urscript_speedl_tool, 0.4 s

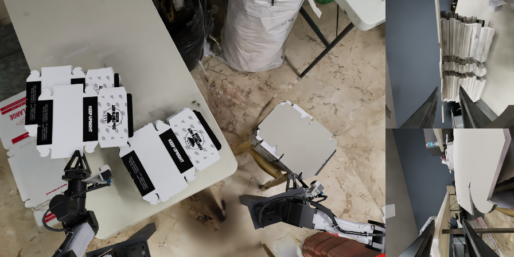R 425 1160 49, -24 -2 97, -9 100 0, 48. L -395 893 109, -7 14 99, -2 99 -14, 36. Camera 1028, -1 97 22, 100 1 0

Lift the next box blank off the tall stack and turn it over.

speedl(in_tool([-0.006, -0.025, -0.004, 0.02, -0.03, -0.01]), a=5) # right
rq_move(121) # right
speedl(in_tool([-0.001, -0.002, 0.002, 0.01, 0.00, 0.00]), a=5) # left
rq_move(155) # left
